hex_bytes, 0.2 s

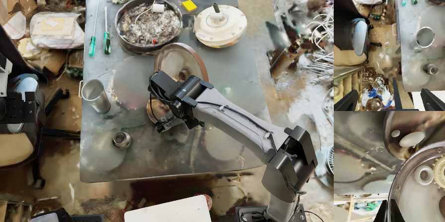R 84 750 323, 25 90 37, -51 -20 83, 7. L -359 589 259, -2 89 45, 100 1 4, 92. Camera 885, 0 92 39, 100 0 0

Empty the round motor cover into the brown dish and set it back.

7FF8027FA7F4808801FFF800800800800800800000
